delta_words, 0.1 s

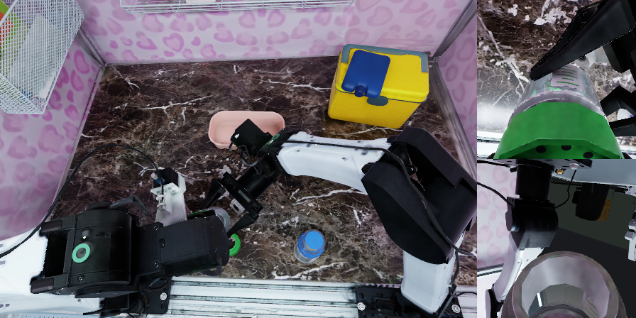R -92 550 146, -72 18 -67, 69 14 -71, 66. L -109 495 113, 19 90 40, 95 -27 17, 68. Camera 699, -7 88 46, 100 8 0

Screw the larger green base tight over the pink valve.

R up 1 near 1 tipaway 0 close 42 L right 1 down 4 away 2 tipaway 0 close 40
